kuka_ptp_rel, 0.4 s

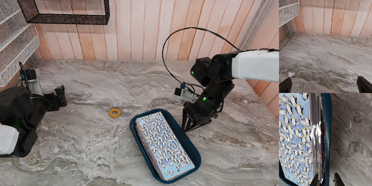R joints 18 96 66 -64 -24 -7, 242 -154 87, -18 37 -91, 37 -84 -41, 21. L joints 0 88 17 61 -4 -4, 384 320 126, 98 8 -19, 9 -99 6, 91. Camera -48 25 534, 71 -5 -70, -3 -100 4

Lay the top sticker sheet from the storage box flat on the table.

R: PTP_REL {A1 0.47, A2 0.49, A3 -1.20, A4 1.89, A5 -0.07, A6 0.60}
R: GRIP(17.9)
